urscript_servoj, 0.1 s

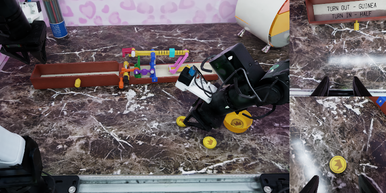R joints 46 71 25 -5 -7 -10, 189 -72 51, 33 53 -78, 85 -52 0, 58. L joints 3 75 73 -76 1 4, 249 316 193, 20 0 -98, 0 -100 0, 37. Camera -219 45 540, 70 1 -72, 0 -100 -2
servoj([0.8115, 1.2440, 0.4359, -0.0868, -0.1227, -0.1667]) # right
rq_move(96) # right
servoj([0.0542, 1.3051, 1.2755, -1.3212, 0.0174, 0.0692]) # left
rq_move(152) # left

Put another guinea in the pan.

servoj([0.8116, 1.2440, 0.4343, -0.0829, -0.1245, -0.1667]) # right
rq_move(95) # right
rq_move(153) # left
